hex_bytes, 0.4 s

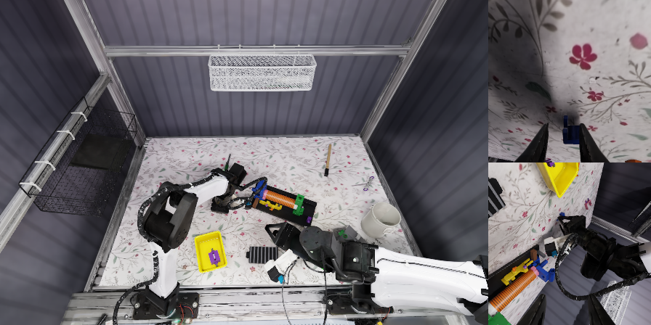R 87 680 287, -65 47 59, -56 -83 4, 44. L -102 847 464, -23 95 19, -11 17 -98, 32. Camera 872, 0 78 63, 100 0 0

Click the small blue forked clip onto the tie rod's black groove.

8008008008008008008748068057FF800800800A91
